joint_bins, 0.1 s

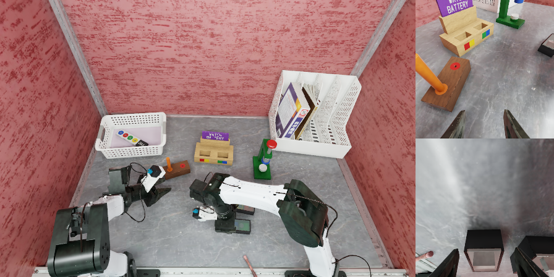R joints 60 119 88 -72 5 -25, 185 -27 38, -2 -26 -97, 100 -10 0, 68. L joints 8 83 27 8 54 42, 307 217 79, 51 -74 -45, -82 -57 0, 44. Camera -128 71 884, 64 -2 -77, 0 -100 2

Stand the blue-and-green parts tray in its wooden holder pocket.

128 131 129 128 129 129 186 128 128 128 128 128 128 123
